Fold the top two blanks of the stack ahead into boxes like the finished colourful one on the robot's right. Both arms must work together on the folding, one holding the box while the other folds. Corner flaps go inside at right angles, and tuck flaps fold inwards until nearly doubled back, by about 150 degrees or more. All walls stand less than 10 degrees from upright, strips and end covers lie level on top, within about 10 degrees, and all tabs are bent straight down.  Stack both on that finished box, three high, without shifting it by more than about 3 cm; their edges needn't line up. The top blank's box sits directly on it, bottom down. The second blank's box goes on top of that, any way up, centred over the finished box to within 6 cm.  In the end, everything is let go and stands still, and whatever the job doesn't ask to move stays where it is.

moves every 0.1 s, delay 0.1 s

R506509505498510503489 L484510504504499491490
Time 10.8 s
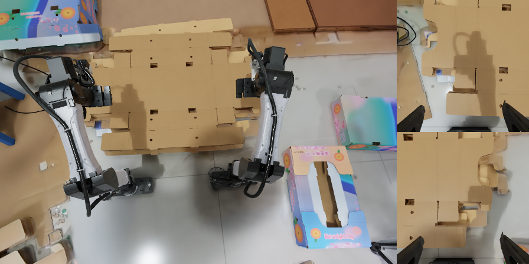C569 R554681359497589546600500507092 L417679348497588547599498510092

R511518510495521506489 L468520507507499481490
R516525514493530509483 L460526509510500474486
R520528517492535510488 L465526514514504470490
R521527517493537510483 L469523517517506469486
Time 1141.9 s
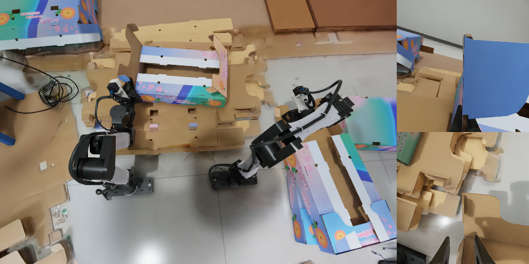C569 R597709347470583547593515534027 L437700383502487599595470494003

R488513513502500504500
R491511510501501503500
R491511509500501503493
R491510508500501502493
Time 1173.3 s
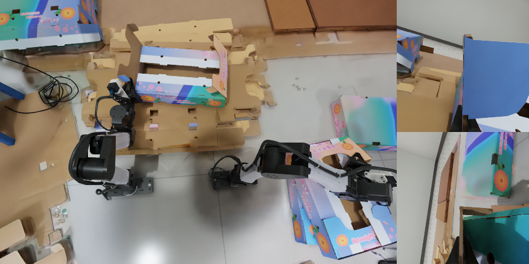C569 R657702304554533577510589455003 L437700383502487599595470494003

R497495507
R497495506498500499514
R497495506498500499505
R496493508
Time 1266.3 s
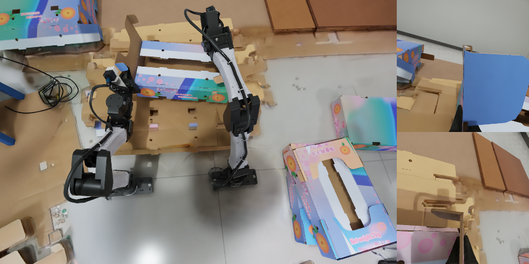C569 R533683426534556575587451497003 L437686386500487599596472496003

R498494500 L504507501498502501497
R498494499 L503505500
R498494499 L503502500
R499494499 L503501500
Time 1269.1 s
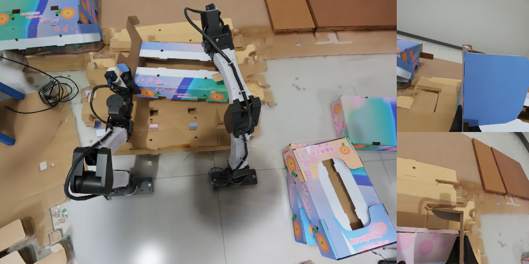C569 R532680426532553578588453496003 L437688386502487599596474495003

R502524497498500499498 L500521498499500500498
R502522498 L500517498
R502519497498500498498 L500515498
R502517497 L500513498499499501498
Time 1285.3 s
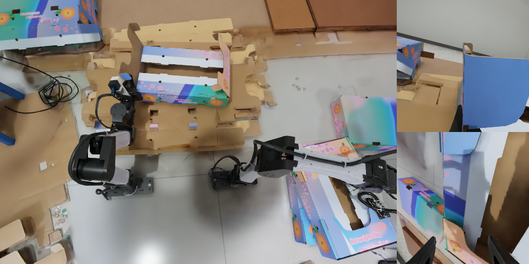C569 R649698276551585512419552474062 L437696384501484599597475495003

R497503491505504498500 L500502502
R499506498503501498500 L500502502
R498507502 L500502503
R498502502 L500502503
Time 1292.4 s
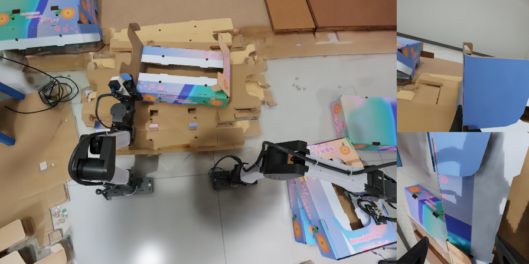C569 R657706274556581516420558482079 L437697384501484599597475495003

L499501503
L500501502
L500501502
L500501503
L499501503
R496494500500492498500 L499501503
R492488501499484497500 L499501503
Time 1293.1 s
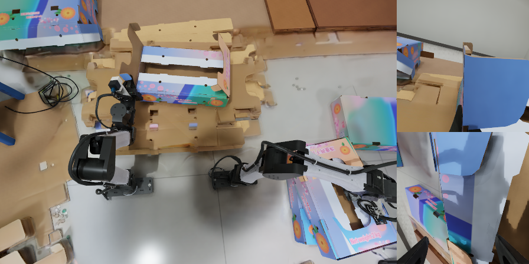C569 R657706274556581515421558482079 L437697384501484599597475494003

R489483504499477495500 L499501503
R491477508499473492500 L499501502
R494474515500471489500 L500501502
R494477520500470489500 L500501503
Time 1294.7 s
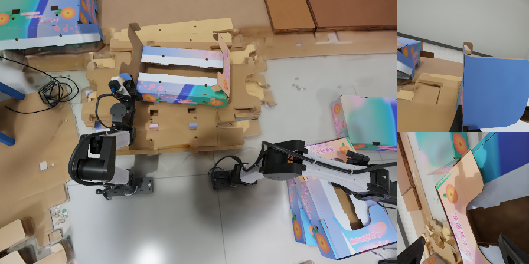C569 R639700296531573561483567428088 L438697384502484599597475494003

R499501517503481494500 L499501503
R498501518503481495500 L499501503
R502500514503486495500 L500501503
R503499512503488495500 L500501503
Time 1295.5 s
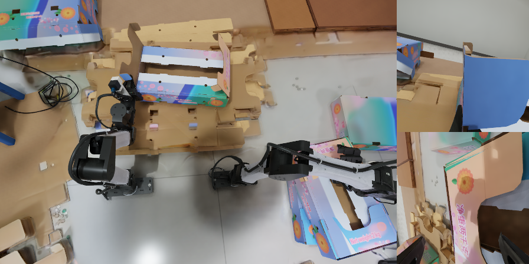C569 R636701301519572567508567426088 L438697384502484599597475494003

R503499511504490497500 L499501503
R505499508504494498500 L500501503
R505498507504496499500 L500501502
R505498506504498500500 L499501502
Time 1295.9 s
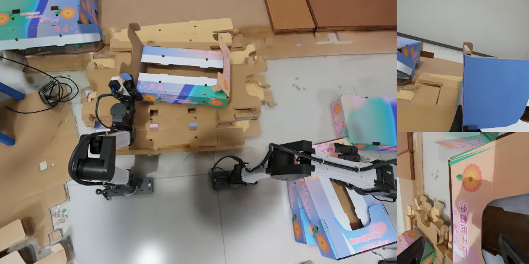C569 R635702303515572568516566426088 L438697384502484599597475494003

R505498506505498500500 L499501503
R505498506505498500500 L499501503
R504499505504498501500 L499501503
R503499504 L499501503
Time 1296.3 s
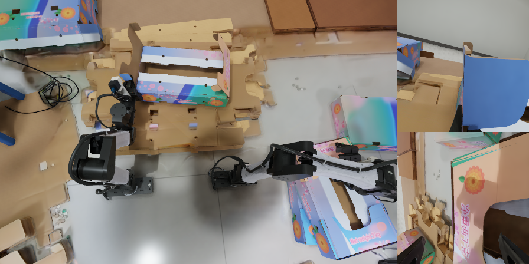C569 R636702304514570570517568428088 L438697384502484599597475494003

R502499502 L499501503
L499501502
L499501503
L499501502
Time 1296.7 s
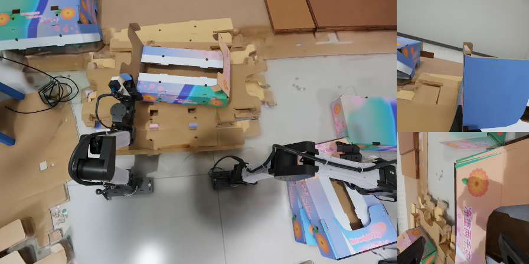C569 R636701305514569571517569430088 L438697384502484599597475494003

L499501503
L499501503
R500505505499499501500 L499501503
R500509510499497503500 L499501502
R499513514499496505500 L499501502
R500516514498496506500 L499501503
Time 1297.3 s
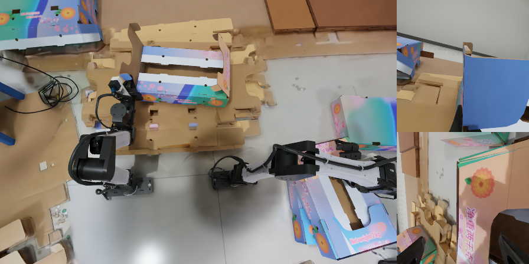C569 R636702307511569572519569430088 L438697384502484599597475494003

R500516513498497505500 L499500503
R500516512497498504500 L499500503
R500516511497499504500 L499500503
R498519512497499506500 L499500502
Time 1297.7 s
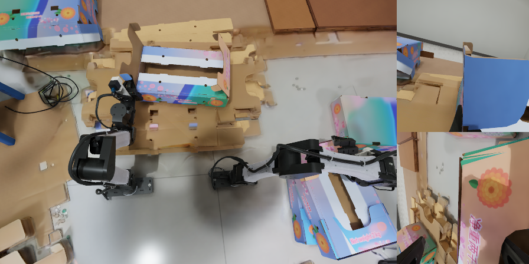C569 R637705312505570572520570431088 L438697384502484599597475494003

R496514510498500506500 L499500502
R495508508498501505500 L499501503
R496501505499502504500 L499500503
R496498505500502503500 L499501503
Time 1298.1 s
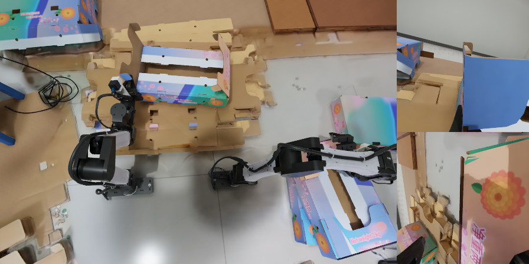C569 R636707316502570571519570431088 L438697384502484599597475494003

R497494505502502502500 L499501502
R497491506503503501500 L498500503
R497488507502503499500 L499501503
R496485508502503499500 L499500502
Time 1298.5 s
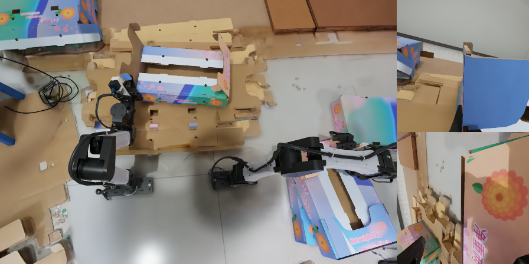C569 R636707317501570572517571431088 L438697384502484599597475494003

R496483509502503497500 L499500502
R497480509502504496500 L499500503
R496479509501504494500 L499500503
R495481509500505494500 L499500502
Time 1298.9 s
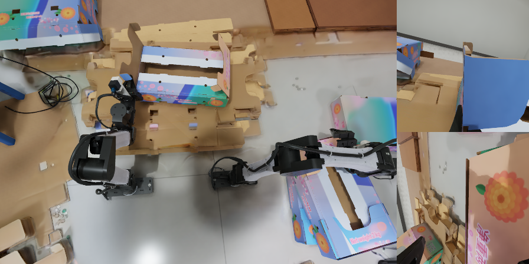C569 R636705319503569572516571432088 L438697384502484599597475494003

R494483508499505495500 L499500503
R493486507498505497500 L499500503
R493490507495505496500 L499500503
R493494506492505495500 L499500502
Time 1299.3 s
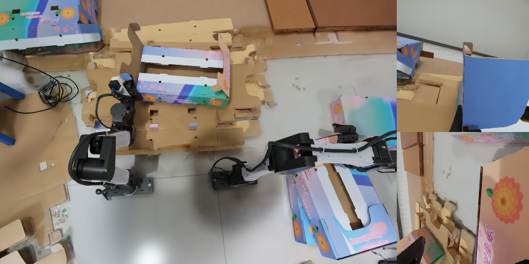C569 R637700323509569572519570431089 L438697384502484599597475494003

R493495503493505497500 L499500503
R494496502492506497500 L499500503
R495498502491506496500 L499500503
R495498501492505496500 L499500503
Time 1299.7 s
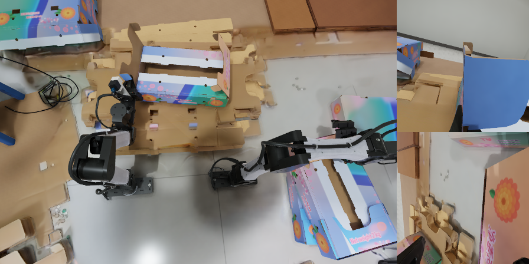C569 R636699325514573567520564426089 L438697384502484599597475494003

R495497498494505498500 L499500503
R496498495496504499500 L499500502
R496499495497503499500 L499500503
R496498496498503498500 L499500503
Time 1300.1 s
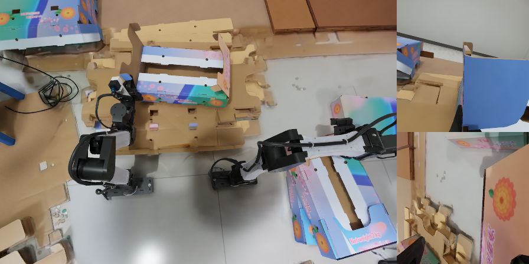C569 R636699326516575564520561423089 L438697384502484599597475494003

R496498496498503498500 L499500503
R497498497 L498500502
R498499498 L499500502
L499500503
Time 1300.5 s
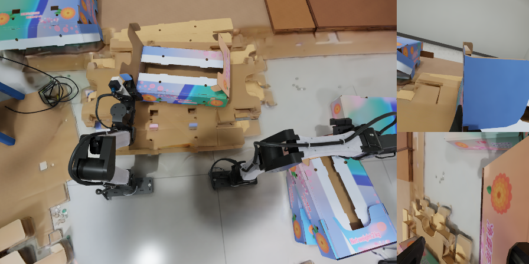C569 R635698325518576562519559422089 L438697384502484599597475494003

R500502500 L499500503
L499500502
L499500503
L498500503
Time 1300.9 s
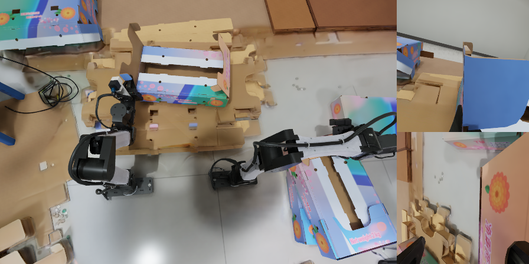C569 R635698325519576562518559421089 L438697384502484599597475494003

L499500503
R500500505499500499500 L499500502
R499500509497500498500 L499500502
R497500511495501498500 L499500503
R497500511494502498500 L499500503
R498500510494503498500 L498500503
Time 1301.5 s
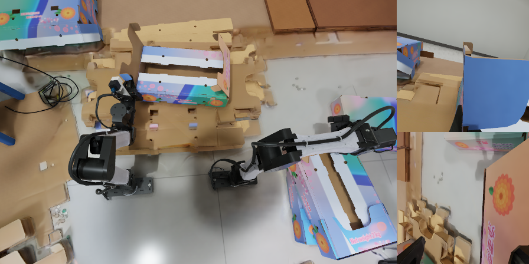C569 R634699329520578559521556420089 L438697384502484599597475494003

R499501510494503498500 L498500503
R499503510492503497500 L499500502
R498505511489504496500 L500500502
R498506511487504495500 L499500503
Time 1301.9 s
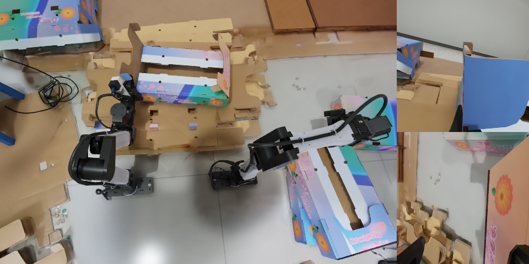C569 R633699333523581554522549416089 L438697384502484599597475494003

R499506510486504494500 L499500503
R502504504490504496500 L499500503
R503502498494504497500 L499500502
R504500491499504499500 L498500503
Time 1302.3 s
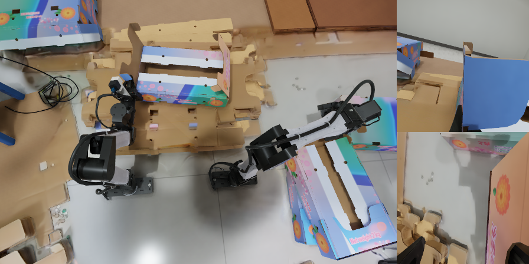C569 R632701338528585544524538411089 L438697384502484599597475494003

R504499488502503500500 L498500503
R504499487504502501500 L499500503
R504498487505501501500 L500500502
R503498488506499501500 L499500502
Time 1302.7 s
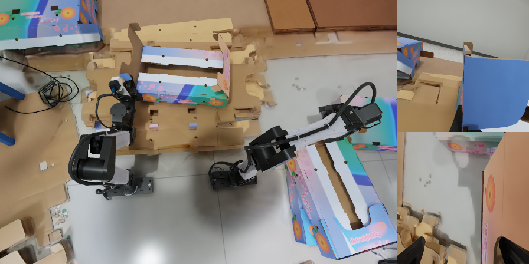C569 R633701335529585544521539410089 L438697384502484599597475494003

R502497489506498501500 L499500503
R502497489506498501500 L499500503
R501497490506498501500 L499500503
R498492486508499500500 L498500503
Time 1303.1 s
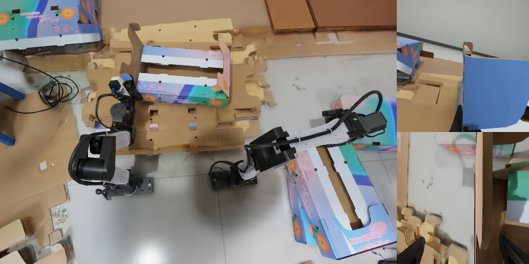C569 R634700331529583548520544412089 L438697384502484599597475494003

R495487481510499499500 L498500503
R491482480510500497500 L499500502
R488480481510500496500 L499500502
R485481483509500496500 L499500503
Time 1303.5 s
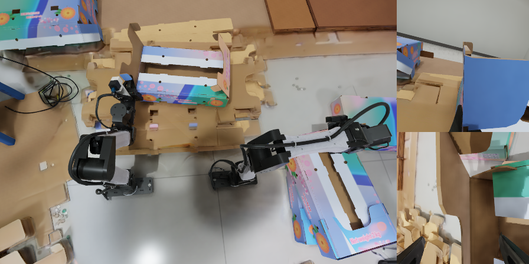C569 R634696325532578554519551416089 L438697384502484599597475494003

R485482483508501496500 L499500503
R485482484507501496500 L499500502
R485483484506501496500 L499500502
R490489489504500498500 L499500503
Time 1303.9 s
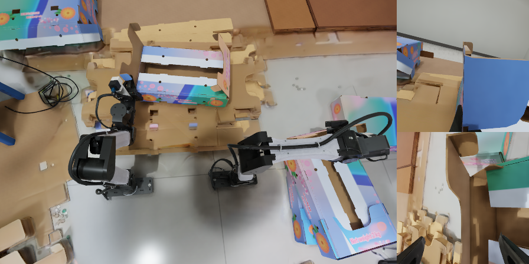C569 R629690319539571558519556419089 L438697384502484599597475494003

R494496495503499500500 L499500503
R498501499 L499500503
R499503499 L499500502
R499503499 L499500502
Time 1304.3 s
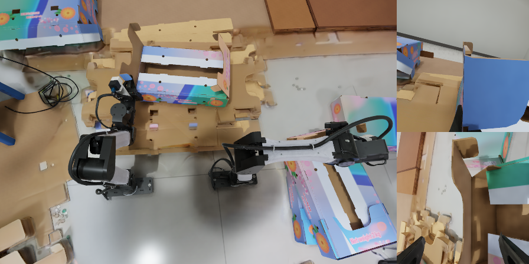C569 R628687317541569560520557420089 L438697384502484599597475494003

R499503498 L499500503
R500503499 L499500503
R501503499 L499500503
R501503500 L499500503
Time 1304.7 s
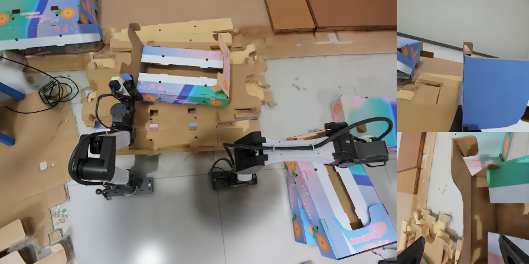C569 R627687317541569560520558421089 L438697384502484599597475494003

R501503500 L498500503
R501503500 L498500503
L499500502
L499500502
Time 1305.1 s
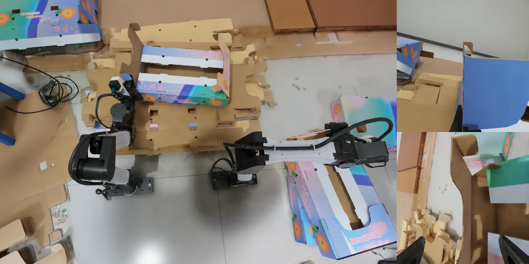C569 R627687317540569561520558421089 L438697384502484599597475494003

L499500503
L499500503
R507502486494500500500 L499500503
R514505473489500499500 L499500503
R520502467486500495500 L498500502
R523497463483499492500 L498500503
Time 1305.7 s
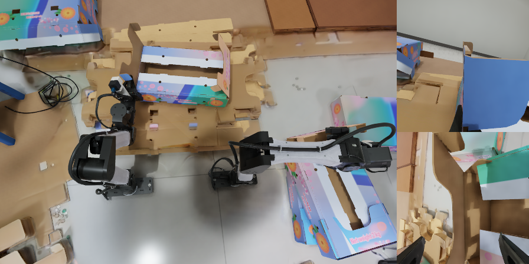C569 R629691312537573557516556419089 L438697384502484599597475494003

R522495461481498492500 L499500503
R523495462481498492500 L499500502
R522498460480498493500 L499500503
R522499458479499493500 L499500503
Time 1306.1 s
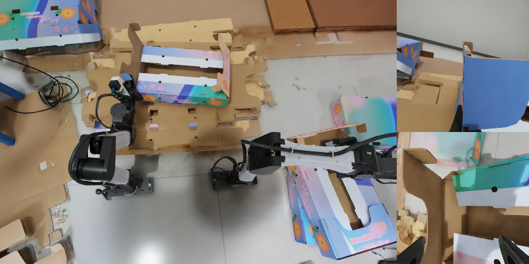C569 R635692301539580546519542411089 L438697384502484599597475494003

R521498460480499493500 L498500502
R521499459480499494500 L498500502
R522498458479499494500 L499500503
R521498460480499495500 L499500503
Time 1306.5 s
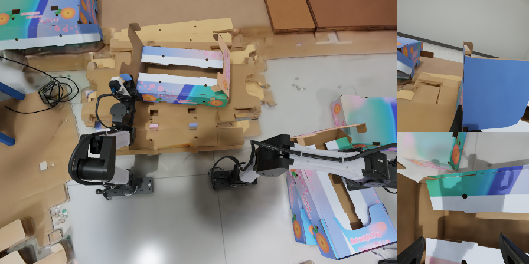C569 R641694290541585533521526406089 L438697384502485599597475494003

R520498457479500496500 L499500503
R520497454477500496500 L499500503
R517496459479500496500 L499500503
R514495456476501496500 L498500502
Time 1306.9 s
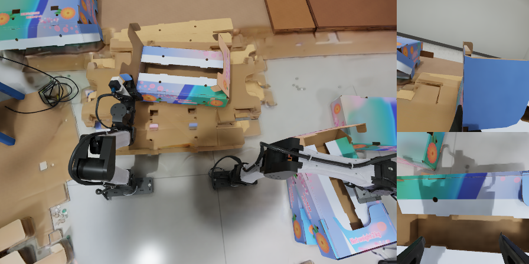C569 R646697278542589518522509403089 L438697384502485599597475494003

R513494453473502496500 L498500503
R512494447470503497500 L499500503
R510495445469504499500 L499500502
R508497445468504500500 L499500502
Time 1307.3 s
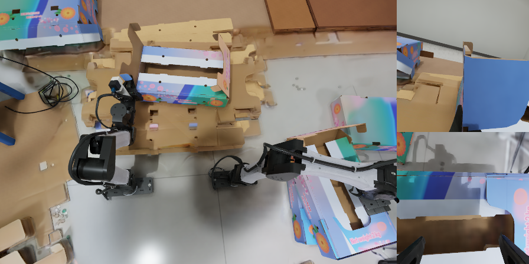C569 R649698265543590497522486403089 L438697384502485599597475494003

R507498445468504501500 L498500502
R503502448470505502500 L498500503
R500506453473505504500 L498500503
R498507460476505504500 L499500502
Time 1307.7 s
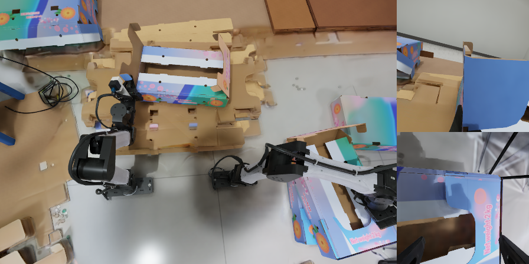C569 R653699251545584471519459411089 L438697384502485599597475494003

R498502472483504503500 L499500502
R497501477486504503500 L499500502
R500499478487503501500 L499500503
R500501479488503501500 L499500503
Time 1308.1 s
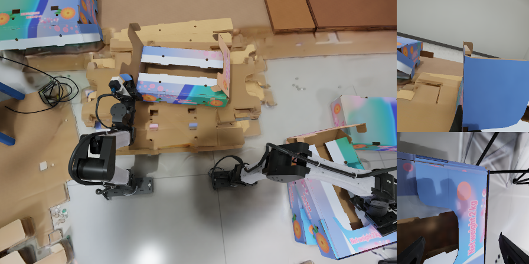C569 R653701244543580457519446418089 L438697384502485599597475494003

R498502481490503501500 L499500502
R499500483491503501500 L498499503
R499499484491503500500 L498500503
R500499485491503500500 L499499503
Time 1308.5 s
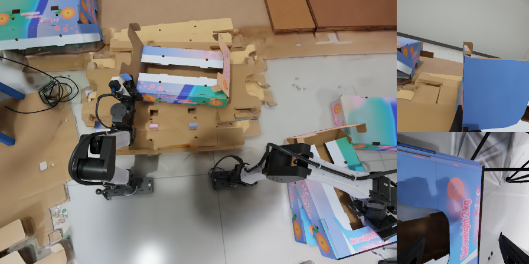C569 R653703240542577451519440422089 L438697384502485599597475494003

R499500486491503501500 L499500503
R499498488493503500500 L498500503
R499497490494503500500 L498500503
R499496492496503500500 L499500502
